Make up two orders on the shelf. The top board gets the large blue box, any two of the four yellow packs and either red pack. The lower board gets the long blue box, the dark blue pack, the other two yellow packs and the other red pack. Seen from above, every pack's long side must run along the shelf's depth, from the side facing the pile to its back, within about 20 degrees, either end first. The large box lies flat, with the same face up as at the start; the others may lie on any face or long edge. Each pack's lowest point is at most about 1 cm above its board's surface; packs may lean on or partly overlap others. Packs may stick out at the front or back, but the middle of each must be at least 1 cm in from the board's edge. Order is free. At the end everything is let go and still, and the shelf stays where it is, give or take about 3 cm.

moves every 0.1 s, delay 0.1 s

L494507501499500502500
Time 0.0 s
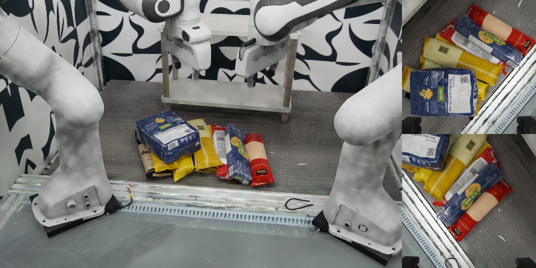C533 R535628521501600501569499573078e617542439 L481626529500600501556500417078e384542464

L487514501498500503500
L477527503496501505500
L472534504496501506500
L465542505495501508500
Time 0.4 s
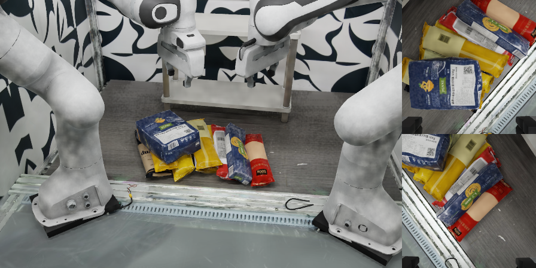C533 R535628521501600501569499573078e617542439 L474633529494600496555500417078e385542465

L463545506495501509500
L461546506494500509500
L463546507494501509500
L466541506495501508500
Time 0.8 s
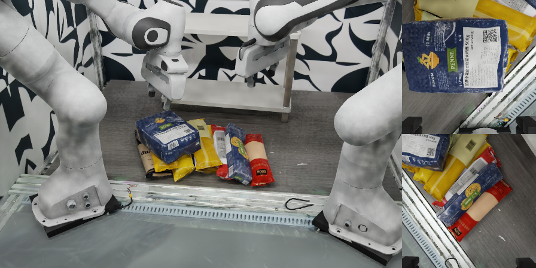C533 R535628521501600501569499573078e617542439 L458652530481597488555500416078e391539468

L470536506496501507500
L476528504497501506500
L480524504497500505500
L487517503498500503500
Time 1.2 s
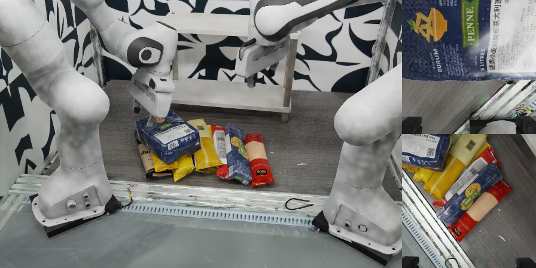C533 R535628521501600501569499573078e617542439 L446666531471594481554500416078e401536476

L490512503498501502500
L495505502
L498502501
hold
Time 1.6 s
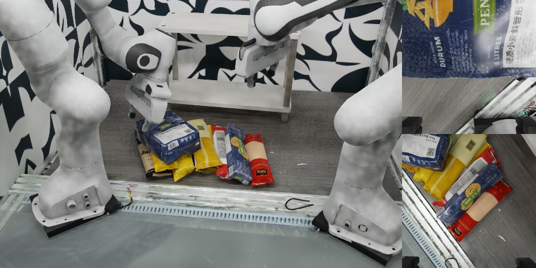C533 R535628521501600501569499573078e617542439 L442670532468592479553500415078e405536481

hold
L499510501501499500500
L498519501
L497530500500499500500
L498533501500498500500
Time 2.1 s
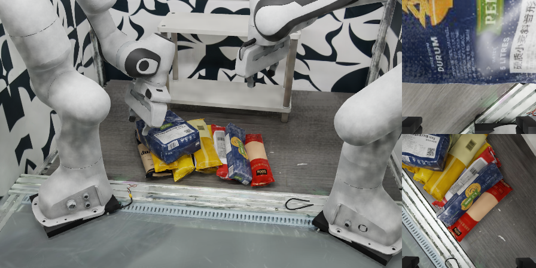C533 R535628521501600501569499573078e617542439 L442675532468593480554500416078e409536485

L506522507501499499500
L514510512
L519501515502502498500
L519501513502503497500
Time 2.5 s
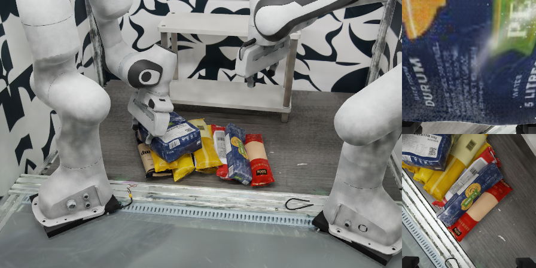C533 R535628521501600501569499573078e617542439 L444683535469593481554500416078e418537495

L518503513502503496500
L518503512501502496500
L519503513502502496500
L520503512502502497500
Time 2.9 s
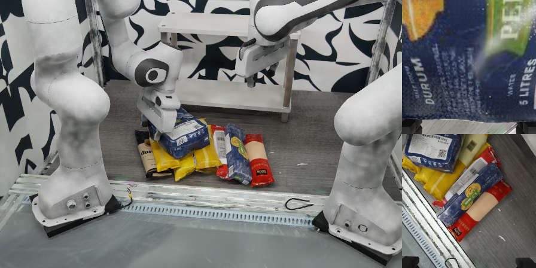C533 R535628521501600501569499573078e617542439 L451683540474595484551500414078e422538498

L518501511502502496500
L517499510502503495500
L507486504504502492500
L498474497505500491500
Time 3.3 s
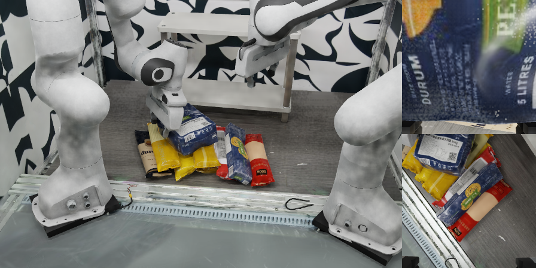C533 R535628521501600501569499573078e617542439 L458683545479597489548500412078e423538498

L494471495504500492500
L496478497502500495500
L501493500
hold
